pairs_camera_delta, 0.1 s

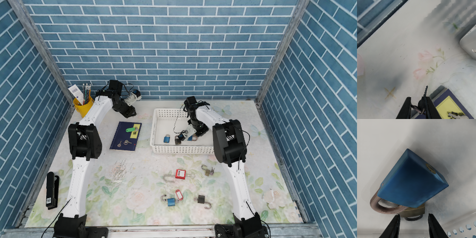R 113 68 1054, 16 43 89, -51 -73 45, 42. L -252 -33 1081, 35 28 89, 72 53 -45, 20. Camera 868, 1 -64 -77

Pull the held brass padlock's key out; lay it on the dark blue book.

R: grip=+1 | L: position x=-8 y=+28 z=-12 rotation rx=-1.4 ry=-0.3 rz=+0.1 grip=-20
